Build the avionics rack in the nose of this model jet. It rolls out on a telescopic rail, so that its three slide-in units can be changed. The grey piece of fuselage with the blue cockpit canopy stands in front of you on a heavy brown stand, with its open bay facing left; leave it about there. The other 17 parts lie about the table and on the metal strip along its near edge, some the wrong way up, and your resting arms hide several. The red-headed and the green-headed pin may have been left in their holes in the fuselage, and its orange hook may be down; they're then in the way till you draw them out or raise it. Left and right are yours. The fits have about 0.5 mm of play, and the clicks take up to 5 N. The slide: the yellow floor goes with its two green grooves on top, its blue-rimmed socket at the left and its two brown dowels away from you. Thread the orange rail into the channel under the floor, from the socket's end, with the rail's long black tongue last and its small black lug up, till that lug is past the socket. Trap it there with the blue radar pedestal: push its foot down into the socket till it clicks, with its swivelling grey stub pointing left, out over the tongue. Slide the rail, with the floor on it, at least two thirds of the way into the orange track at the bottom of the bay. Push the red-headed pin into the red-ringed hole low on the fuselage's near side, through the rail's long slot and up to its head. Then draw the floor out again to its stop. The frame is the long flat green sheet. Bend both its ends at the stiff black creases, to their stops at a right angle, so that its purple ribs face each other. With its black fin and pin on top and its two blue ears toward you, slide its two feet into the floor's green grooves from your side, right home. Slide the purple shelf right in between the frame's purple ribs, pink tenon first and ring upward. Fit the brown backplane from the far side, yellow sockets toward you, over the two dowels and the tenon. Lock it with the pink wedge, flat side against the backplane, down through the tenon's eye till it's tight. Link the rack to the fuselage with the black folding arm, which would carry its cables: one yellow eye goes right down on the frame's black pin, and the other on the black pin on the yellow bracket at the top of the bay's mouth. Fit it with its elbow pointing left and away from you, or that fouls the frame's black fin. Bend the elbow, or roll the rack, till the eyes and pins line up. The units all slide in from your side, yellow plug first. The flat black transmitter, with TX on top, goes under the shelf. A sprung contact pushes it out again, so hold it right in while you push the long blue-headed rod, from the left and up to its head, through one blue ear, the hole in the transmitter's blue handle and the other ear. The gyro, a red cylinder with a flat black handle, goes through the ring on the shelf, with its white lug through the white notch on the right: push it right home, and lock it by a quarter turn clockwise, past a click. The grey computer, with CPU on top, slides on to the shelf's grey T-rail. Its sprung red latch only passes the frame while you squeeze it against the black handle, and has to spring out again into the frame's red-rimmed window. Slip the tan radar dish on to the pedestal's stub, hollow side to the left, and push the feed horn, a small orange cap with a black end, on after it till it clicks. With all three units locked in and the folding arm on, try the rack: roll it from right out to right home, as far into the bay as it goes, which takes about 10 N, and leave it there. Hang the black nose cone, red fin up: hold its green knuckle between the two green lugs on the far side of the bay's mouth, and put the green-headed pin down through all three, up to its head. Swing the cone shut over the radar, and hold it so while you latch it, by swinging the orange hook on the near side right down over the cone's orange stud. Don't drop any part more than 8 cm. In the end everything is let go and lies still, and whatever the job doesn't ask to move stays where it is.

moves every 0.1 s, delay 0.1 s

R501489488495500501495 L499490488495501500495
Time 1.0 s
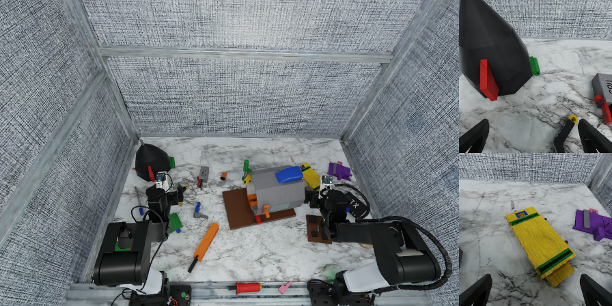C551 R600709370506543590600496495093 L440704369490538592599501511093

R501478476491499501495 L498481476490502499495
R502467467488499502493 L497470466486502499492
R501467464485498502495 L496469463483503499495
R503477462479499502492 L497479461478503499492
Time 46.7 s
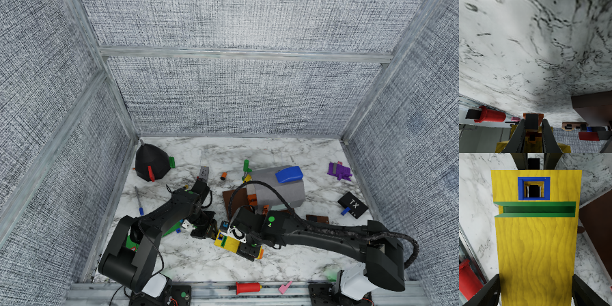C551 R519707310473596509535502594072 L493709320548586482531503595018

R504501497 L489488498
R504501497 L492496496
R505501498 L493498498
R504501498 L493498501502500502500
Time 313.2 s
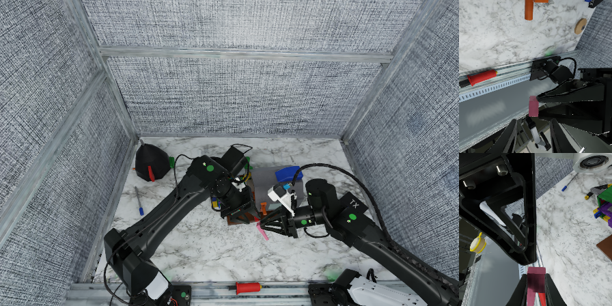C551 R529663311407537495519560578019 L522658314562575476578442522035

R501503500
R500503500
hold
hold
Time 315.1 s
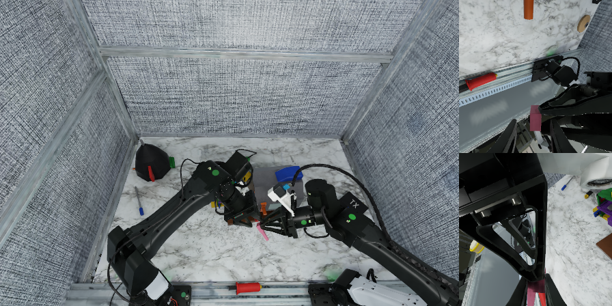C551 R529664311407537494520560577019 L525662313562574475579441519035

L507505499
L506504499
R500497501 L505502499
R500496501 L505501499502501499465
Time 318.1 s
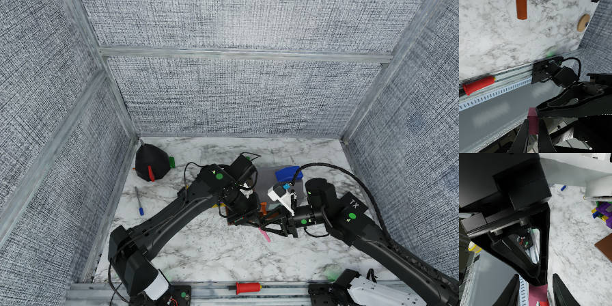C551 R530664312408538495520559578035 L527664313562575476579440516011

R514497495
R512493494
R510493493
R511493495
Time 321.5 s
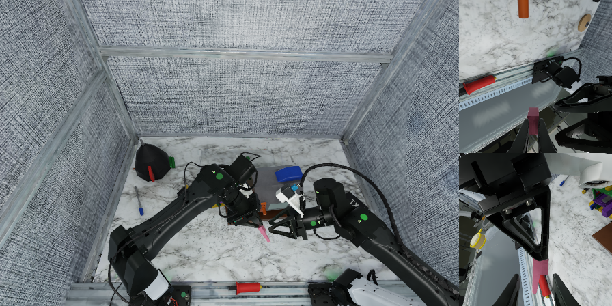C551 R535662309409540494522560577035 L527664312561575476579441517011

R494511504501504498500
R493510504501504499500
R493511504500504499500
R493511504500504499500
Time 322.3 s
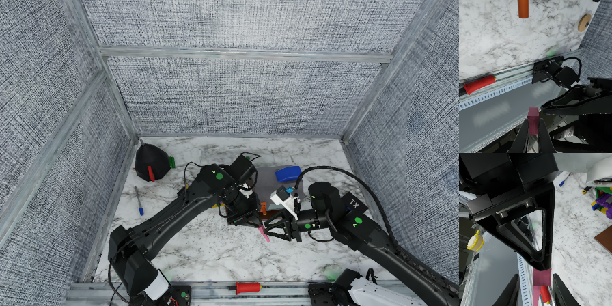C551 R531664309409540496523559578035 L527664312561575476579441517011

R494511504500503498500
R496510505500503499500
R498510505500503499500
R498510504500503499500
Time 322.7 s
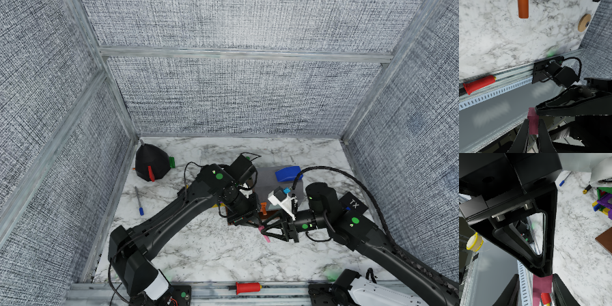C551 R530665309409541496523559578035 L527664312561575476579441517011

R498509504500503499500
R498509504500503499500
R499507503
R499503502
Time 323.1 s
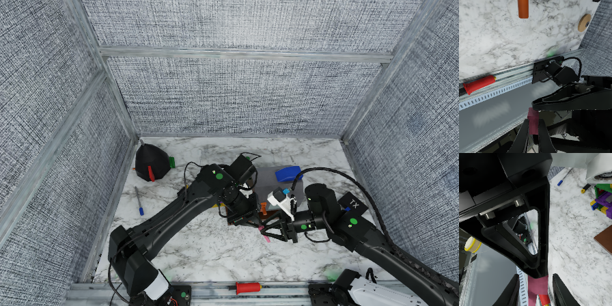C551 R530667309409542497525559577035 L527664312561575476579441517011

hold
hold
hold
hold
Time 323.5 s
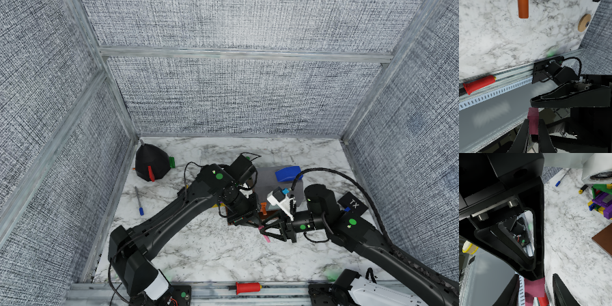C551 R530667310409541499525558577035 L527664312561575476579441517011

hold
hold
R500500498
R500500498499500500495
R500500499499500500495
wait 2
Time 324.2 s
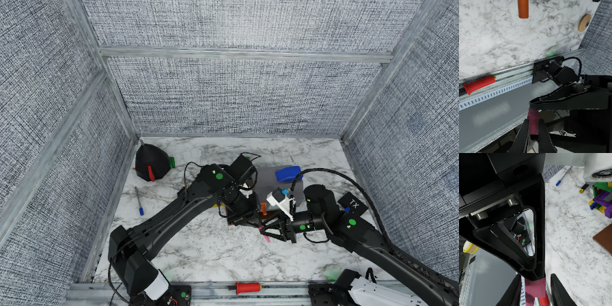C551 R529667309409542498525559577031 L527664312561575476579441517011

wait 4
R500499500500500500495
R500499500500500500495
R500499500500500500494
R500499500500500500494
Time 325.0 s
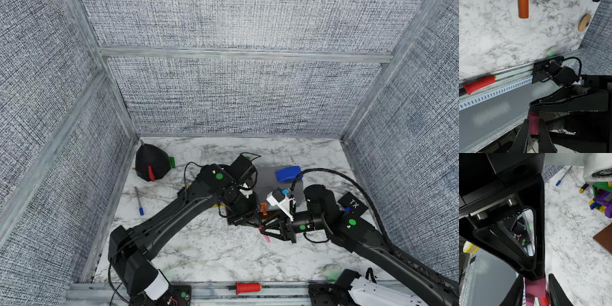C551 R529667309409542498525559577026 L527664312561575476579441517011

R500499500500500500494
R500499500500500500494
R500499500500500500494
R500499500500500500494
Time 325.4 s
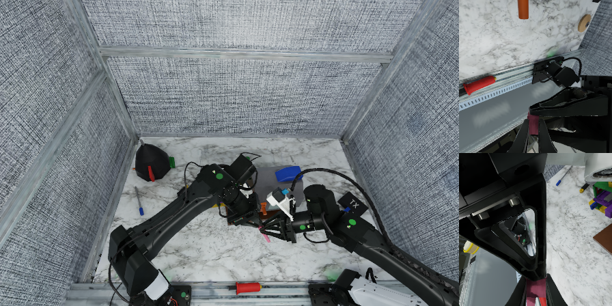C551 R529667309409542498525559577019 L527664313561575476579441517011

R500499500500500500495
R500499500500500500507
hold
hold
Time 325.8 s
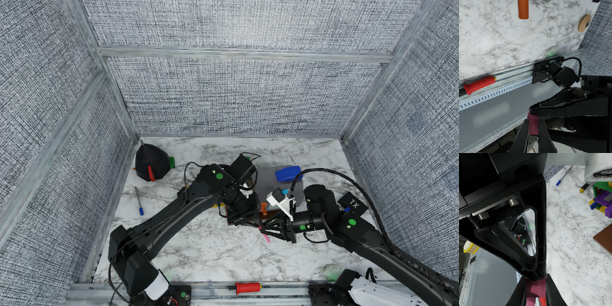C551 R529667309409542498525559577019 L527664313561575476579441517011

hold
hold
R500499500500500500490
hold
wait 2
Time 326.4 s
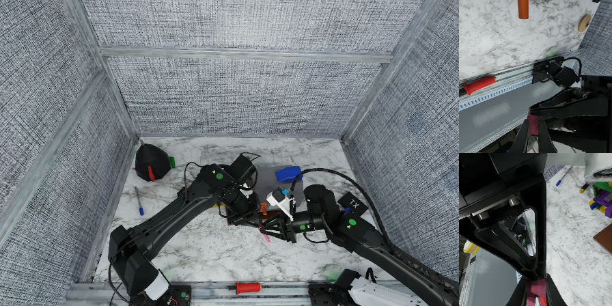C551 R529667309409542498525559577019 L527664313561575476579441517011

hold
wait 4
L500500500500500500514
L500500500500500500509
L500500500500500500507
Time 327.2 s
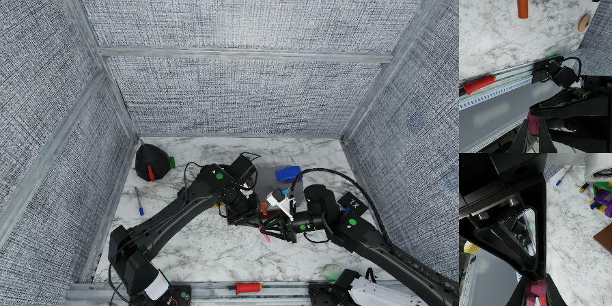C551 R529667309409542498525559576019 L527664312561575476579441517016

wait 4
L501501499
L502502498
L502503497
L502504498
L502504498
L501504498
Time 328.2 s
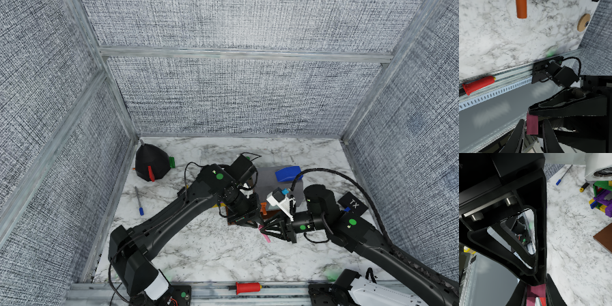C551 R530667309409542498526559576019 L527664312562575476579440516020

L500504498
L500504498
L500503499
L500502499
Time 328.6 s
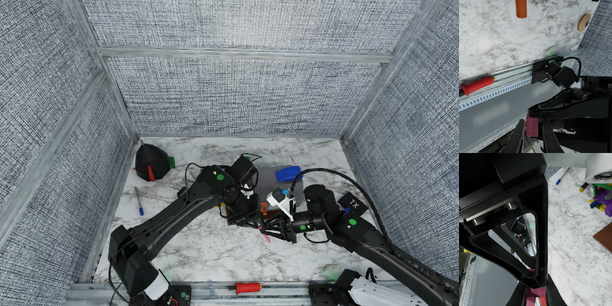C551 R530667309409542498526559576019 L528664312562575476579440517020

L500502499
hold
hold
hold
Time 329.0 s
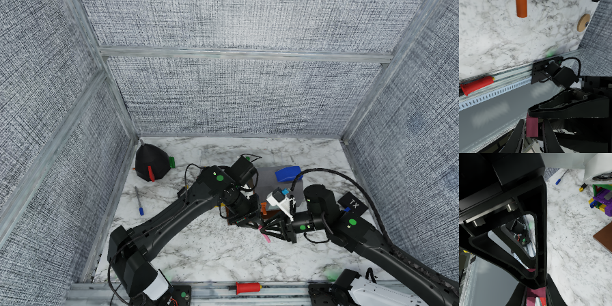C551 R530667309409542498526559576019 L528665312562575476578440517020

L499501500
hold
L499501500500500500494
L499501500500500500494
L498501499499500501490
L498501499499500501491
L500500500499500500494
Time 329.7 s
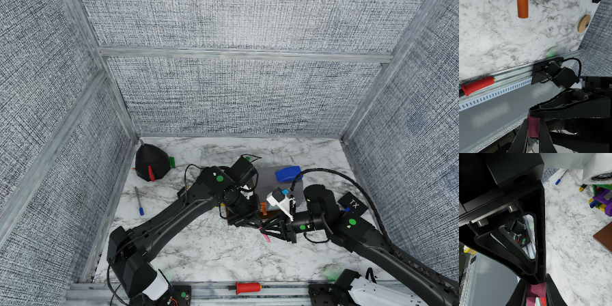C551 R530667309409542498526560576019 L528665312562575477579441517011

L500500500499500500495
L500500500499500500495
L500500500499500500504
hold
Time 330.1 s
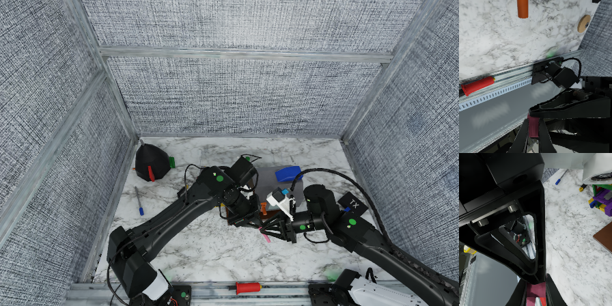C551 R530667309409542498526560576019 L528665312562575477579441517011

hold
hold
R500500500
R500500500500500500490 L500500500500500500500
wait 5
R500501500
hold
hold
R500501500500500499517
R500501500500500499517
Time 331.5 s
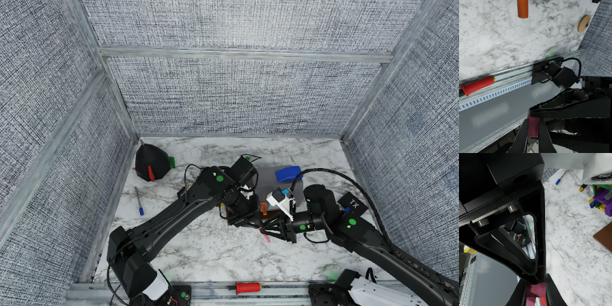C551 R529667309409542498526559576021 L528665312562575477579441517011

R501502500499500499513
R502506498497500497500
R503507497497500497500 L502499502
R503507497497500497500 L502499502
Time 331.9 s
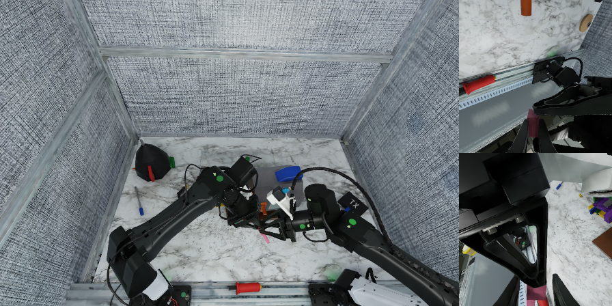C551 R529666310408540499525558578035 L527665312561575476579442518011

R510504497497500497500 L501499502
R515500497497500497500 L501499502
R518496497 L502499501
R514495497 L502499501
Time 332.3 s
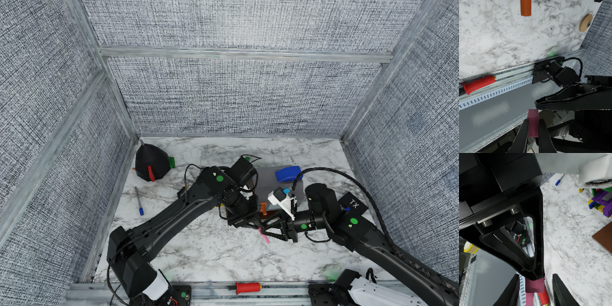C551 R531666310409542498526559576035 L527665312561575476579441518011

R512497495
R511499495
R511498496
R511497496
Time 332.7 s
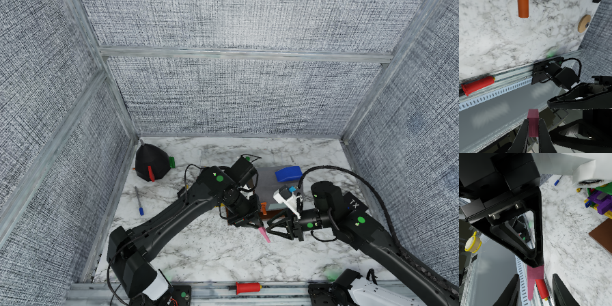C551 R535664310409543498527559576035 L528665312562575477579441517011

R511497495
R511497496
R509498496
R506499496
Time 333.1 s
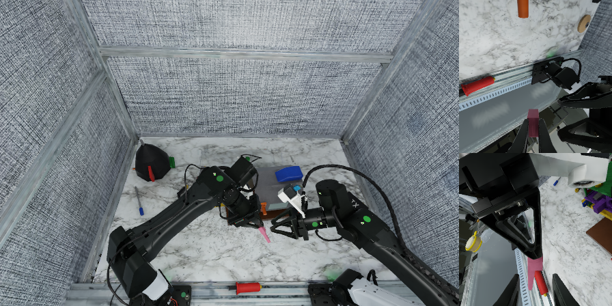C551 R537663310409542499526559576035 L528665312562575477579441517011

R503501495
R502501496
R502501497
R502501497
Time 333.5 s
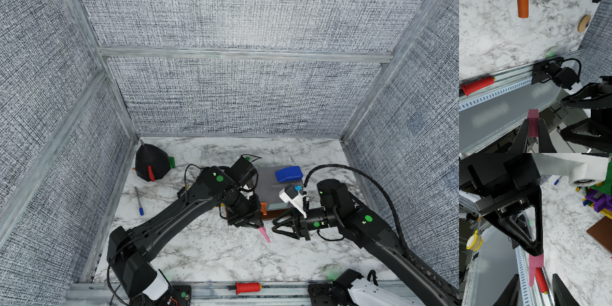C551 R538663309410543498526559576035 L528665312562575477579441517011

R501501499
R501501499
hold
hold
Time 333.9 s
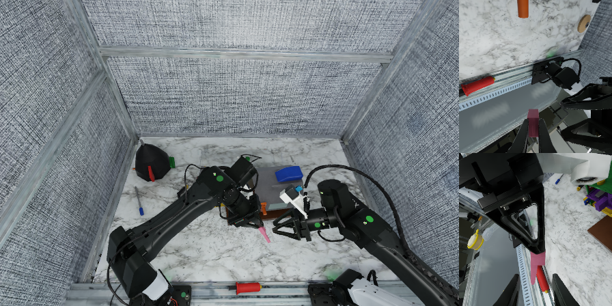C551 R538663309409542497525559576035 L528665312562575477579441517011

L477508514507498504500
L455516528513496509500
L436521540520494513500
L427519544525494516500
L436504551531494516500
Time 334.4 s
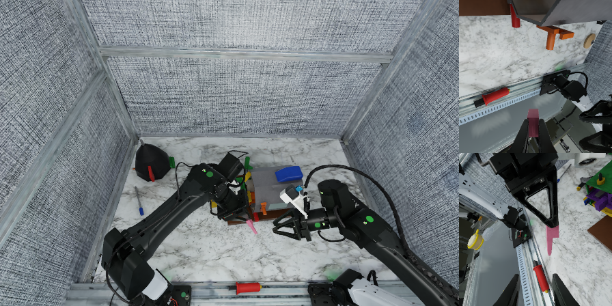C551 R538663309409542497525559576035 L516670321557581488582445517011

L446492559535493516500
L468474566538491514500
L486457571541489511500
L501441575542488508500
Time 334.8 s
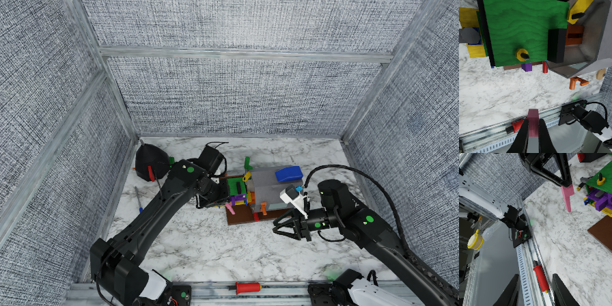C551 R538663309409542497525559576035 L502667339544587522588453508011

L507438576541486506500
L510444578539485508500
L509447579537483509500
L504483568523485517500
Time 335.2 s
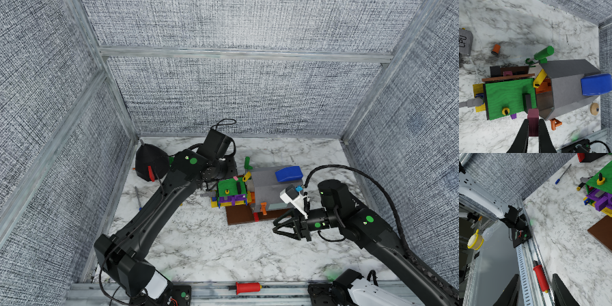C551 R538663309409542497525559576035 L506653357537577552590456501011

L498516555509487524500
L491551533492490528500
L486570515482493530500
L483562502481495527500
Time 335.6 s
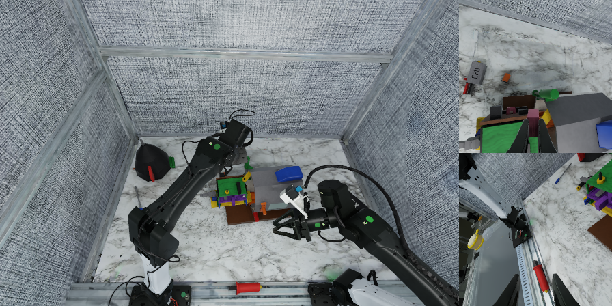C551 R538663309410543497526560576035 L509661373516580557596474508011

L483548496483497522500
L486522496491498515500
L488504497497498510500
L489495498501499507500
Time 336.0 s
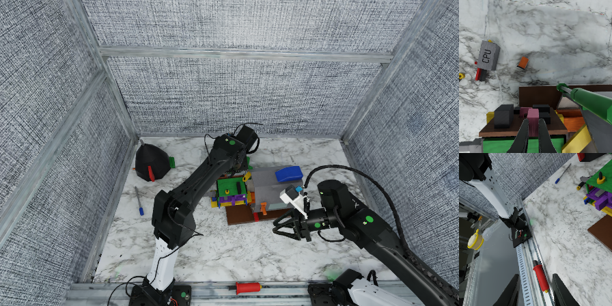C551 R538663309410543497526560576035 L507677373500591541599494513011

L491493500503499505500
L493495501503499505500
L493495501503499504500
L494495500502499504500
